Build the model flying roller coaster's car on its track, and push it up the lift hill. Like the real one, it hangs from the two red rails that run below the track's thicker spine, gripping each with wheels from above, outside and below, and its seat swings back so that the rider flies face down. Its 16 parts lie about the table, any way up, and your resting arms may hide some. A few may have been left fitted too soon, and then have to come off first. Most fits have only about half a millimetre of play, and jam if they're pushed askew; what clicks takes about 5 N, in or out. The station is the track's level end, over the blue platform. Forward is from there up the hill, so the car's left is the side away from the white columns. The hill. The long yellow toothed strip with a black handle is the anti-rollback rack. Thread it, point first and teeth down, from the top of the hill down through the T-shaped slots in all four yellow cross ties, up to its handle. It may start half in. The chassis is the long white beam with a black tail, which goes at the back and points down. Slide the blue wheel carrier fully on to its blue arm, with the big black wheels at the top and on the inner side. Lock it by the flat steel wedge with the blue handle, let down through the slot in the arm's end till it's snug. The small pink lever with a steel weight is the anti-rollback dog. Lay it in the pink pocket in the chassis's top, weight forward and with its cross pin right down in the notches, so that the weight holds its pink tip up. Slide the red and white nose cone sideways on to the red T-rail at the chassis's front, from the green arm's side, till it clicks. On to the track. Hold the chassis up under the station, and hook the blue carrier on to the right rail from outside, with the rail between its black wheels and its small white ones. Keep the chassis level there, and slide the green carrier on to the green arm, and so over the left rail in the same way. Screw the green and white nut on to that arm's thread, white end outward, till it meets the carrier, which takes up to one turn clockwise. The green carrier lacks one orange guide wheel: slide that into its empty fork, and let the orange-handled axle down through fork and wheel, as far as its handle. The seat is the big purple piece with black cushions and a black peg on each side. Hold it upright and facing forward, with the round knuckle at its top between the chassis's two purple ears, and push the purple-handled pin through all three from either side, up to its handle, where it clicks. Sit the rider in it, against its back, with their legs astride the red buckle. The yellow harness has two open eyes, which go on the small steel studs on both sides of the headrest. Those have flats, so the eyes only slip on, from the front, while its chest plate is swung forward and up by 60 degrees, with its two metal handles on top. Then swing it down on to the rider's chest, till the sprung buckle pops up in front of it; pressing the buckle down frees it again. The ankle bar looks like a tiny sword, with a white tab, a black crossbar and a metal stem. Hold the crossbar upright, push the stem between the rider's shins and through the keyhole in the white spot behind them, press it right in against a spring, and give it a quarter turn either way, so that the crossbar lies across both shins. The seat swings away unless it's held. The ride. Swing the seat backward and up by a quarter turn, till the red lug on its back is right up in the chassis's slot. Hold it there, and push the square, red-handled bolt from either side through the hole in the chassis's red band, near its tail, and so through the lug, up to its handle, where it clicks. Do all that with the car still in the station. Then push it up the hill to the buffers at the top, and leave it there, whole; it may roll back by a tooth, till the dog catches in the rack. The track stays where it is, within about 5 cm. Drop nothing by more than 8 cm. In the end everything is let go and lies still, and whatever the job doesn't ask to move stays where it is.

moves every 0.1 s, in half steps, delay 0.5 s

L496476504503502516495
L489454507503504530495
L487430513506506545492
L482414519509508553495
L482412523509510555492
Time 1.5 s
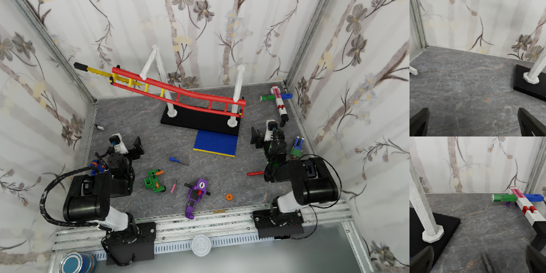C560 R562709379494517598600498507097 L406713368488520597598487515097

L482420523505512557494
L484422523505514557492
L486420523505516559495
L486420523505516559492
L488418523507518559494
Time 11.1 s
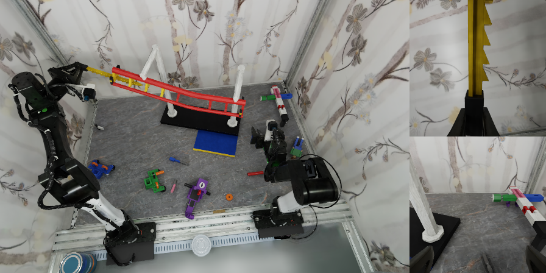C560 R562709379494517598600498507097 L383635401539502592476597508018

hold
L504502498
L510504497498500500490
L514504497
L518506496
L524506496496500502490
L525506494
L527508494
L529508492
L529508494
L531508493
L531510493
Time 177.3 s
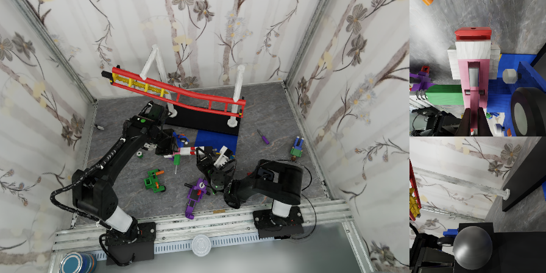C560 R488701347458502591526596510020 L465703348539592509510486598008

R500494500
R500494500
R500494500
R498494500
R498494500
R498494500
R500494500
R498494500
R498494500
R498494498
R498494498
R498494500
R498494500
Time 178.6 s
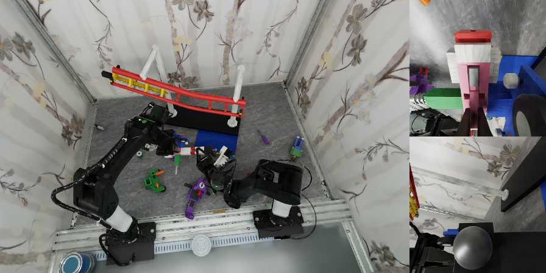C560 R488701347458502591527596510020 L465704348539592509510486599008

R498494498
R498494498
R498494498
R498494498
R498494500
R498494500
R500494500
R498494498
R498494500 L500500500500500500514
R498494500 L500500498500500500509
R500494500 L500500498500500500507
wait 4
L494488495
L492476495
L487458491
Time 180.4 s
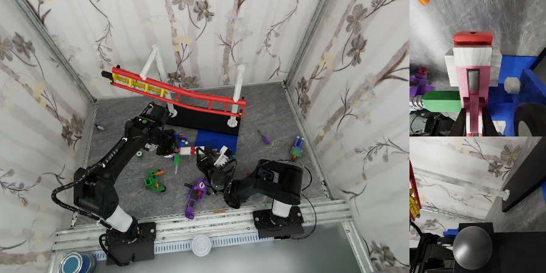C560 R488701347458502591526596511020 L465705348539592509509486599017

L485440491
L479422492
R500506500 L477412490
R500510500 L481430488
R498510500 L487454485
R498510500 L491474483
R500510500 L493478487
R500510500 L495476493
R500510500 L496474496506504499500
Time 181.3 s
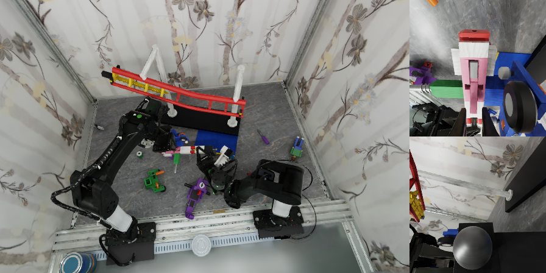C560 R488699347458500591523597511020 L463696348538592509508487599017

R500510500 L496474496506502497500
R500510502 L496474498506502497500
R500510502 L496474498506502497500
R500510500 L496474496506502497500
R498510500 L496474496506502497500
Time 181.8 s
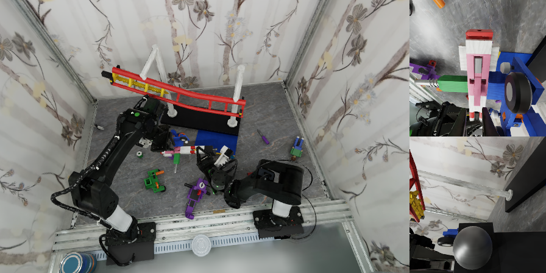C560 R488699347458500591523597511020 L462694347538592508509488599017

R498510500 L496474496506502497500
R500510500 L496476496506502499500
R500510500 L496476496506502497500
R500510500 L496476498504502496500
R500510500 L498480498
R500510500 L498482498
R500508500 L500482500
R498508500 L500482500504502498500
R500506500 L500482500504502498500
R500506500 L500480500504502496500
R500504500 L502482500504502496500
L502480500506502497500
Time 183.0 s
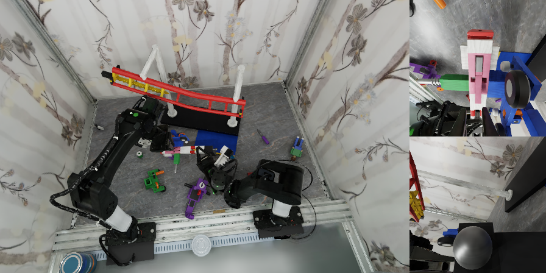C560 R488700347458500591524597511020 L461694346538592508508488599017

R500504500 L500482500504502496500
L500482500504502498500
R525498514498502502490 L495478490504508500500
R552492529497504508490 L490476481504514502500
R573484541495506512490 L484474475503520506500
R556478531497504514490 L486474479504516504500
R550474528497500516490 L480482472503522508508
R548480526497498514490 L475492466503526510508
R559484531495496514490 L470500457503532514500
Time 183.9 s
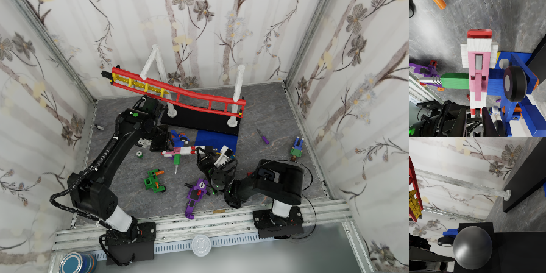C560 R491701349458502591525596510020 L461694346537593507511488599017

R548486526495500512490 L475502466503524510500
R546486524495498512490 L471512461501526514507
R546486526495496514490 L467520461501528516506
R557484531493496513490 L462524454500532518500
R546486526495498512490 L469516463501526514500
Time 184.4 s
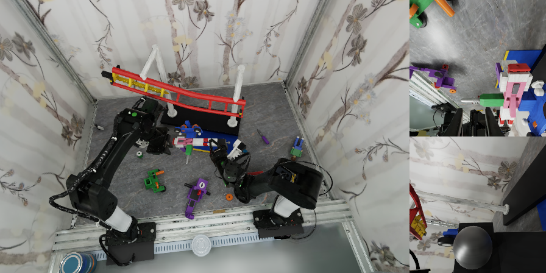C560 R505697357465500594518598507020 L459693341534594502524489597025

R542486524495496512490 L469516467503528516508
R542490524493494513490 L465522469503530516508
R556488531493494513490 L457532462500532520500
R544488524495496512490 L466522471501526516500
R540486522495494514490 L464522477501528516508
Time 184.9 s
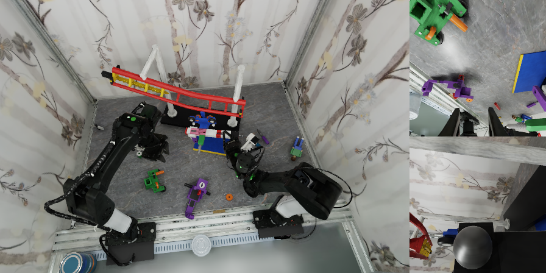C560 R518694363469500595512599504020 L455697335528596498537492593031

R540484526495492514490 L462526479501530516508
R553476533495494516490 L454536474498534518500
R540472528499496514490 L461526483499526514500
R509468515503492512490 L455532490499532514500
R484466505507488509490 L449542491495540516500
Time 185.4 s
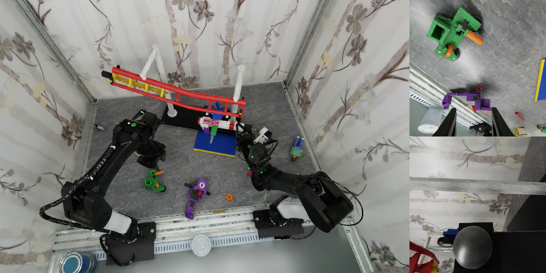C560 R531691370473502596505600500020 L449702330518598494552496585042

R480464502509490507490 L441554489488548517500
R486462505509494507490 L442556493483552515500
R490462505509496507490 L448554501479554512500
R490462505509496507490 L454552502475556508500
R489460507511496507490 L458538502481554506500
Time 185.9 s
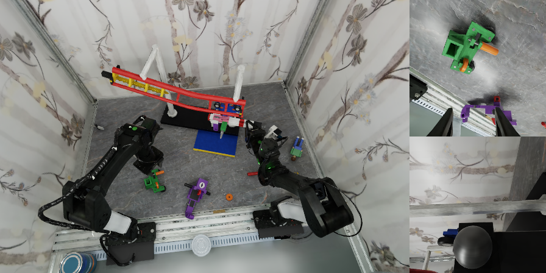C560 R540693374473507596501600493020 L442709326508599487566504575046

R491460507511496507490 L458524500490550505500
R491458507511496507490 L456494502509540507500
R491458507512498505490 L451474504527534508500
R491458507512498505490 L453460506539526509500
R491458507512498505490 L457454508541522510500
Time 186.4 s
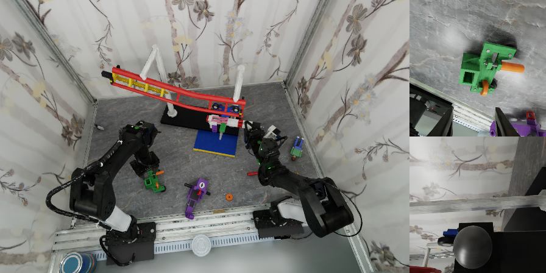C560 R539694374472508596501600492020 L434719325498597475583515554046

R493458507511498507490 L463464511535518509500
R493458507511498507490 L471482510521512508500
R493458507512498505490 L475488508517510508500
R493458507512498505490 L477488510517510508500
R493458507512498505490 L477484508517510508500
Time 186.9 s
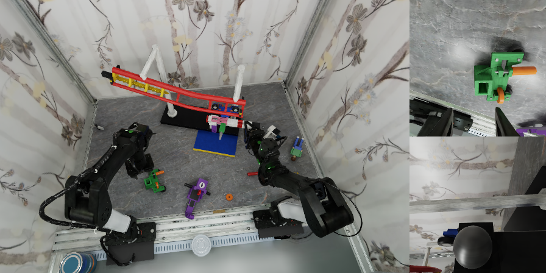C560 R539694374472508596501600492020 L427717325492599487592512538046

R493458507511498507490 L479482508519508508500
R493458507511498507490 L479482508517508508500
R493462505512498505490 L479484508518508506500
R494468503510498505490 L481486508516506505500
R494468503510498505490 L485492509512506505500
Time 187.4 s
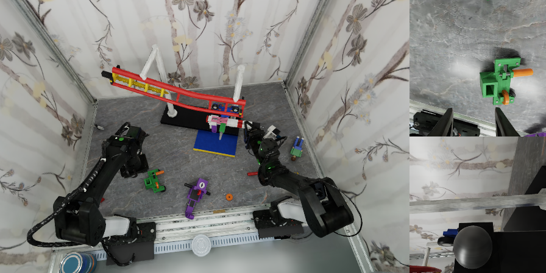C560 R539694374472508596501600492020 L423712326490599502594509533046

R496468504510498505490 L491494507508504505500
R496468504510498505490 L491498507504502504500
R494468503510498505490 L491498507504502504500
R494468503510498505490 L491498507504502504500
R496468504510498505490 L491498507504502504500
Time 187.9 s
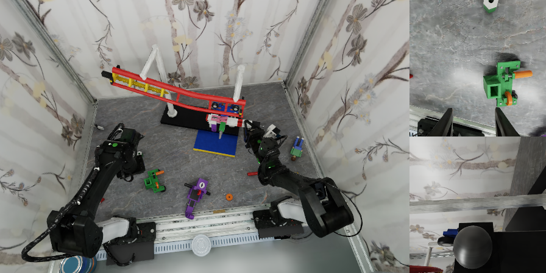C560 R539693374472507596500600493020 L421710326489599511595507531046

R496468504510498505490 L491498507504502504500
R496468504510498505490 L491498507504502504500
R496468504510498505490 L493498505
R496468504510498505490 L496498504
R496470504510498505490 L496498504
R496478502508500503490 L496498504
R498486500 L496498504
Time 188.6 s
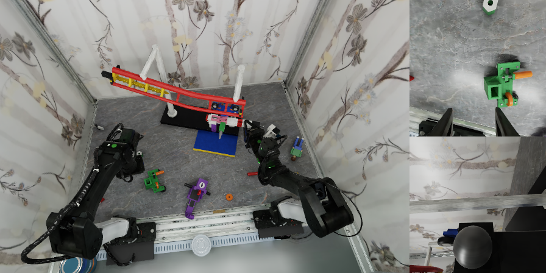C560 R539693374471507596500600493020 L421710326488599512595508530046

R500490500 L496498504
R500492500 L496498504
R500492500 L498498502
R500492500
R500492500
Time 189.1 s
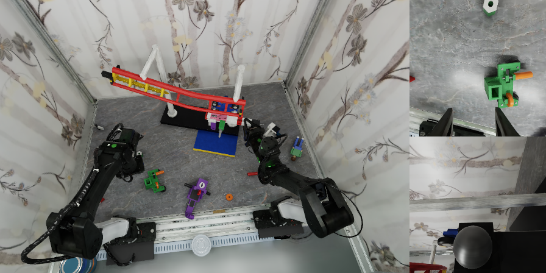C560 R538690375470504595499600496020 L420710326488599512595508530046

R500492500
R500492500
R500494500
hold
hold
hold
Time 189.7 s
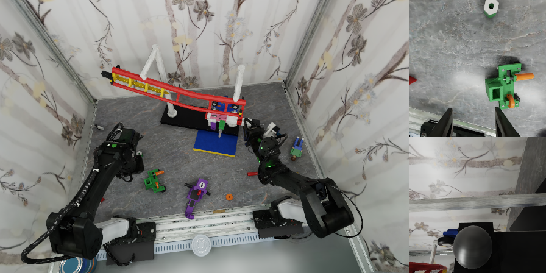C560 R538689374470503595499600496020 L420709327487598513595509530046

hold
L512524499486494499500
L524546496470490497500
L535566493456486496500
L543570490450484496500
L549558492455482492500
L547544494461482493500
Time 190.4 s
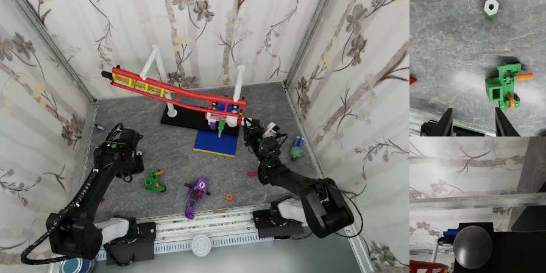C560 R538689374470502595498600497020 L420710327487598513595509530046

L541532490466484493500
L531526485472486494500
L526522482478490494500
L522518482482492494500
L520514484484492497500
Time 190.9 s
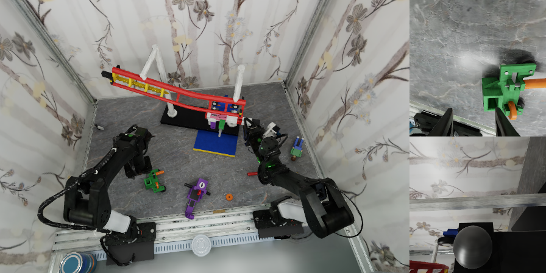C560 R538689374470502596498600497020 L425724326487598484593518533046

L516516483488494497500
L514518483490496497500
L512520483490496497500
L510522481490496497500
L510520483490496497500
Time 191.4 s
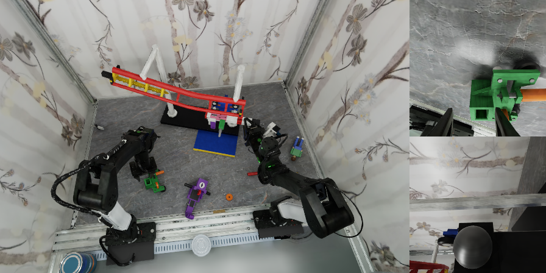C560 R538689374470502596498600497020 L428729325489596474592520535046

L512516483490496497500
L511510485490496499500
L511508487490496499500
L511508485490496499500
L509506485490496497500
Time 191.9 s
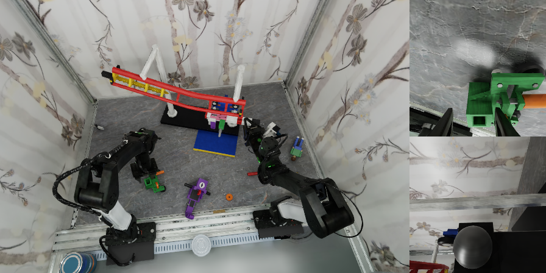C560 R538689374470502596498600497020 L428732325490596473591520535046

L509506485490498497500
L509506485490498497500
L509506485490498497500
L509506485490498497500
L509506485490498497500
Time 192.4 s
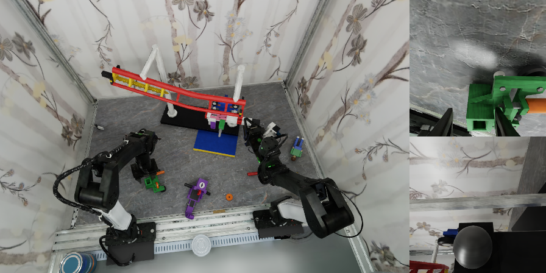C560 R538689374470502596498600497020 L428732325490596473591520536046

L509504485490498499500
L507502487492498499500
L505500488494498499500
L503500490494498501500
L503500490494498501500
L503500490494498499500
L503500490494500499500
L503500490494500499500
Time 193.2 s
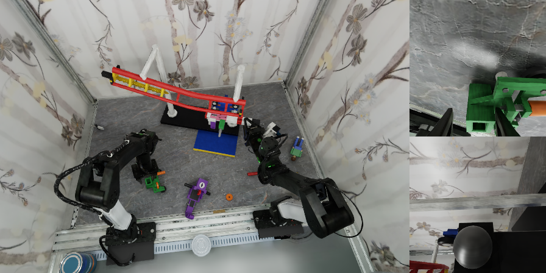C560 R538689374470502596498600497020 L429733324490596472591520536046

L503500490494500499500
L503500490494500499500
L503500490494500499500
L503500490494500499500
L503500490
L501500492496500502469
L501500494496500502469
L496500496498500502483
L496500496498498502487
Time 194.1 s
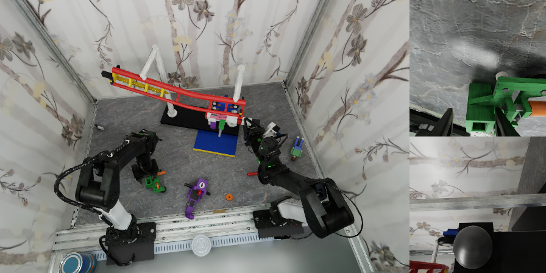C560 R538689374470502596498600497020 L429733324491595472591520536046

L496500496498498502487
L494500495498498502487
L494482495
L494464495
L494448495
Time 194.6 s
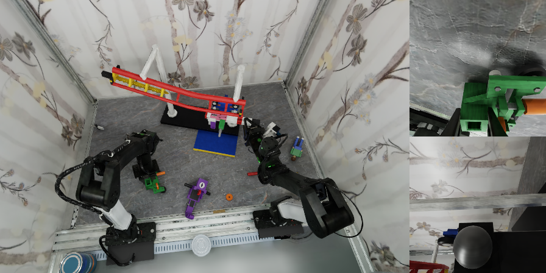C560 R538689374470502596498600497020 L430733323492595470591519536029

L496434504
L497444508
L496456504
L494468501
L496474504
L495476506508500501490
L497476508508500501490
L497476510508500501490
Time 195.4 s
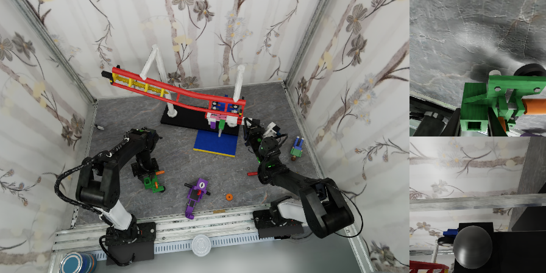C560 R538689374470502596498600497020 L430728322491594467591521535029

L497476510508500501490
L497476510508500501490
L497478510510500501490
L497478510510500501490
L497478512510500501490
L497478512510500501490
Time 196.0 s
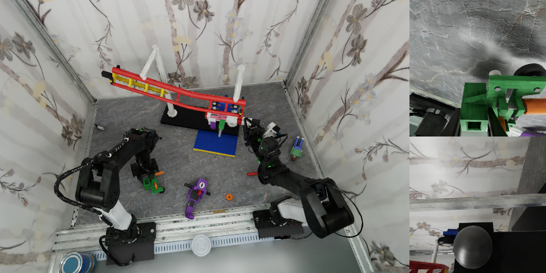C560 R538689374470502596498600497020 L430727321491593465591522535029

L497478512510500501490
L497478510510500501490
L497478512510500501490
L497480510508500501490
L497482510506500501490
L497484508506500501490
L497484508506500501490
L497486508506500501490
L497486508506500501490
L497486508506500501490
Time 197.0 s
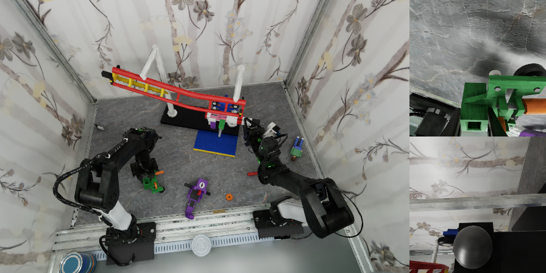C560 R538689374470502596498600497020 L430726322491594467591521535029

L497486508506500501490
L497486508506500501490
L497486506
L496490504
L496494502
L496498502
L496500502
L496500502
L496500502
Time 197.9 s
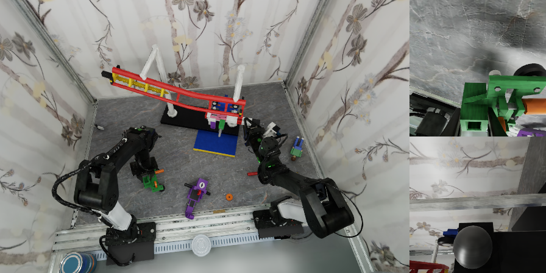C560 R538689374470502596498600497020 L430724323492595469591520536029

R500488500 L518486504513494493490
R500476500 L540470505524488482490
R500466500 L558458507533482473490
R500468500 L570458508537478467490
R500492500492500497490 L574466506535478465490
R500516502488500497490 L576472509533476465490
R500532502486500495490 L577472513533476463490
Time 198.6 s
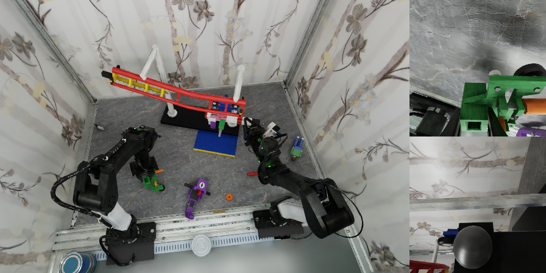C560 R538686375470501596498600499020 L431722323493596473591517538029

R500534502486500495490 L579468519535476463490
R500528502488500497490 L580466521538476461490
R500524502490500497490 L582464527540474461490
R500522502492500497490 L582460529540474459490
R500520502492500497490 L581458533542474458490
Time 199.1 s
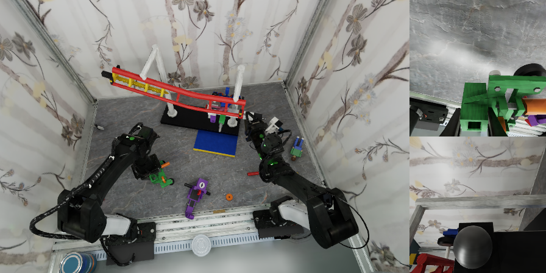C560 R538679374470497595496600502020 L443712322514599497587490548029

R500520500492500497490 L583454537542474458490
R500520500492500497490 L583450541544472458490
R500520502492500497490 L582444545546472458490
R500520502492500497490 L580440549548470456490
R500520500492500497490 L580434549550468456490
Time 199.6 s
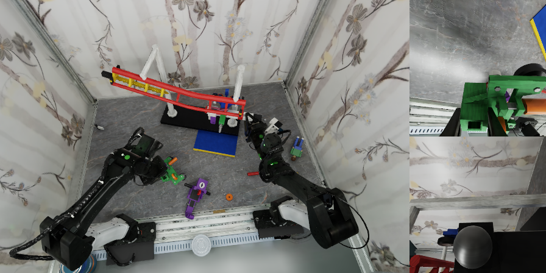C560 R538680374470499596497600501020 L456704321532593520576463553029

R500520500492500497490 L580428551550466454490
R500520502492500497490 L580424551552466452490
R500518500494500497490 L578420553553466450490
R500518500494500497490 L576414551553464448490
R500518500494500497490 L576406549555464447490
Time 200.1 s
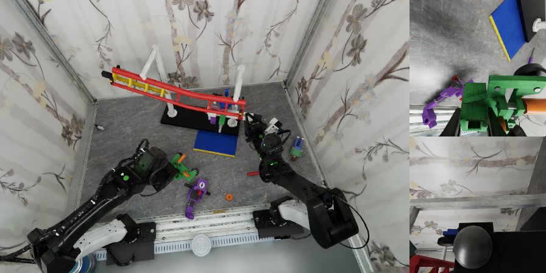C560 R538680374470499596497600500020 L469698321545579542561439549029

R500518502494500497490 L576406547553464444490
R500518500494500497490 L573408543553464444490
R500518500494500497490 L549420538540470453490
R500518500494500497490 L541418534538472455490
R500518500494500497490 L536418529536474455490
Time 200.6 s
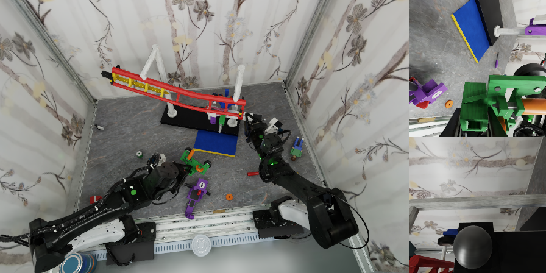C560 R538680374470499596497600500020 L482690323552557564543418538029

R500518500494500499490 L540426522536478457490
R500518500494500499490 L529442517527484466490
R500518500494500499490 L521446516525484468490
R500516500494500499490 L517446514525486470490
R500518500494500499490 L521452512523488472490
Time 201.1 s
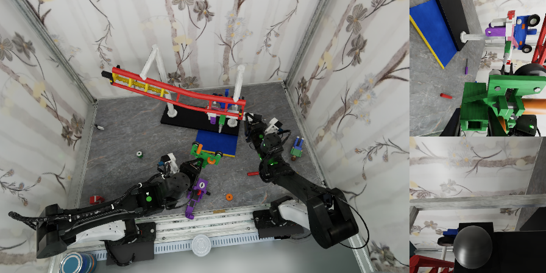C560 R538680374470499596497600500020 L493681326550532580524406523029

R500516500494500499490 L517460510520488476490
R500514500 L515460507520490478490
R500514500 L514460505520490478490
R500512500 L514460505518490477490
R500512500 L510466505516492479490
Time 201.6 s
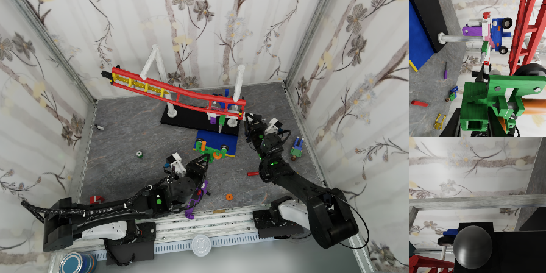C560 R538680374470499596497600500020 L497676328548519585513402514029

R500510500 L506470505512494481490
R500510500 L502472504510496483490
R500510500 L502476504509496485490
R500510500 L502478502507496487490
R500510500 L502480502507496487490
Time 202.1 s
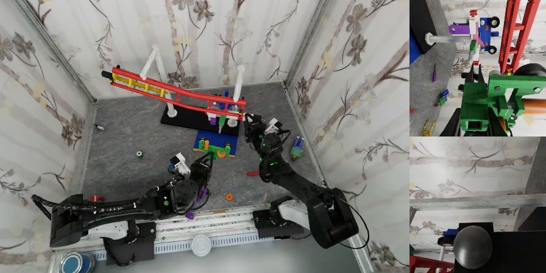C560 R538681374470500596498600499020 L501673328546509589507400507029

R500510500 L502482502507498487490
R500510500 L502482502507498487490
R500510500 L504482502507498489490
R500510500 L502484502507498489490
R500508500 L502484502507498489490
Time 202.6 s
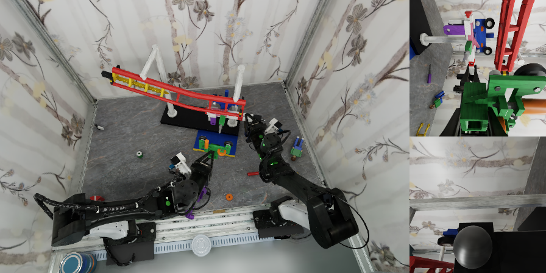C560 R538681374470500596498600499020 L501672329545507589505400506029

R500508500 L502484502507498489490
R500506500 L502486502507498489490
R500506500 L502486502507498489490
R500506500 L502486502505498488490
R500506500 L502486502505498488490
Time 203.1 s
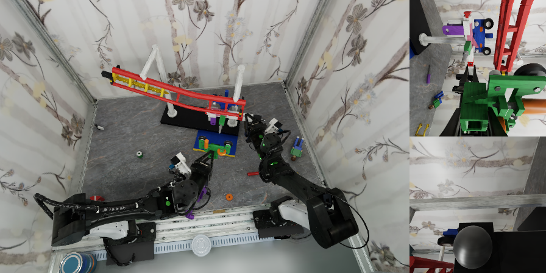C560 R538681375470501596498600498020 L501672329544507589504400505029

R500504500 L502488502505498488490
L502488502505498488490
L502488502505498488490
L502488502505498488490
L502488502505498488490
L502488502505498490490
L500486500505500490490
L500484500505500490490
L500484500505500490490
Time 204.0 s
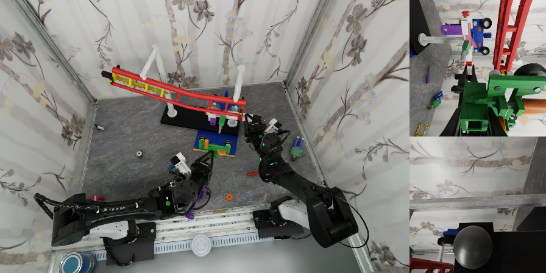C560 R538682375470501596498600498020 L501671329544506589504400505029

L500484500505500492490
L500484500503500492490
L500488500503500492490
L502488500503500492490
R500488498 L502486500503500492490
